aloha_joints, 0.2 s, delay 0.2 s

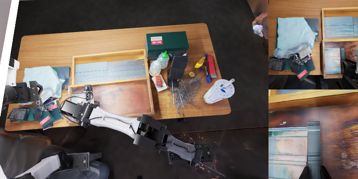R joints 68 137 119 -51 24 64, 268 180 56, 49 15 -86, 3 -99 -16, 19. L joints 13 76 98 -83 7 11, 277 346 303, 49 0 -87, 1 -100 0, 92. Camera 55 -40 857, 33 -1 -94, -6 -100 -1
[0.219, 1.322, 1.716, -1.450, 0.116, 0.184, 1.00, 1.187, 2.389, 2.078, -0.881, 0.416, 1.113, 0.21]

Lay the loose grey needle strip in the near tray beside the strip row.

[0.219, 1.322, 1.716, -1.450, 0.116, 0.184, 1.00, 1.185, 2.375, 2.050, -0.873, 0.414, 1.112, 0.00]
